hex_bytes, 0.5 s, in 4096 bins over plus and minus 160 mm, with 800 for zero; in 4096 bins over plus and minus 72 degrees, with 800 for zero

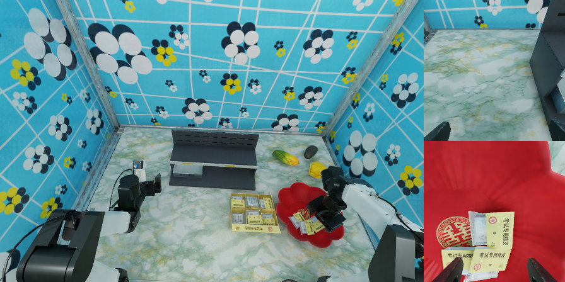R 417 736 278, 9 100 -3, 44 -7 -90, 61. L -244 715 448, 1 40 92, 100 -1 -1, 93. Camera 797, 2 74 67, 100 -3 0

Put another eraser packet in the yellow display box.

7FD8139617FE825807562800800800800800800000
